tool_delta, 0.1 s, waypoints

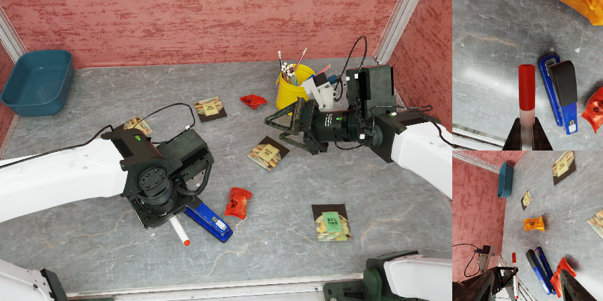R 106 501 423, -81 47 35, 54 83 13, 70. L -117 601 290, -2 98 21, 84 -9 53, 13. Camera 697, 0 81 59, 100 0 0

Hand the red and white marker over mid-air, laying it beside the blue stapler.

R501500500500500499499 L499479517512506496487
